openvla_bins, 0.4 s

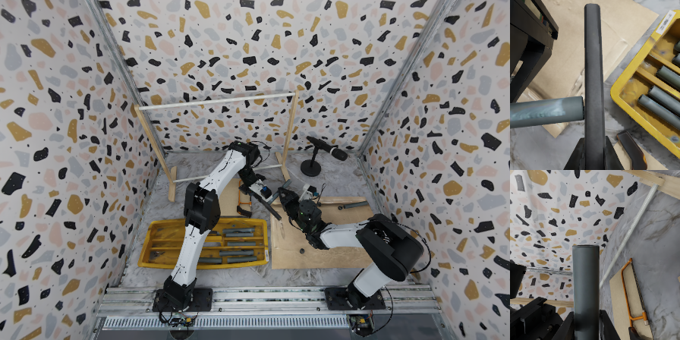R 109 88 873, -43 -60 67, 28 62 73, 18. L 24 118 865, 43 79 44, -76 58 -30, 14. Camera 894, 1 -64 -77

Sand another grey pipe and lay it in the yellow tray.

130 128 129 128 129 129 0 119 122 133 129 124 122 0
